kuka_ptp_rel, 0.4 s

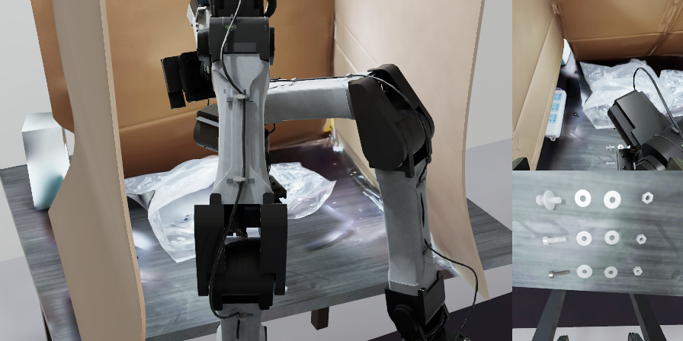R joints 28 103 84 -72 0 28, 290 4 128, 0 0 -100, 0 -100 0, 39. L joints -23 65 99 -68 -18 -12, 269 90 424, 84 -2 -54, -3 -100 0, 92. Camera -669 438 844, 79 -37 -49, -42 -91 0

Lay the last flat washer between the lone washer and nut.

END
